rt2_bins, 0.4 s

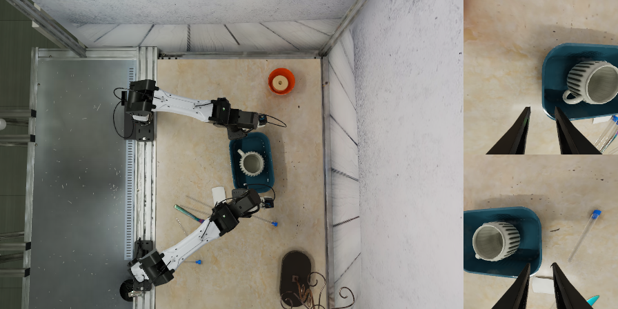R 432 -22 122, 38 18 -90, 9 -98 -16, 35. L 405 237 115, 31 -11 -95, 13 -98 15, 35. Camera 365 68 1311, 0 6 -100, 100 0 0

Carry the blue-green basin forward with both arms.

0 128 128 128 128 128 128 160 128 129 128 128 127 128 158
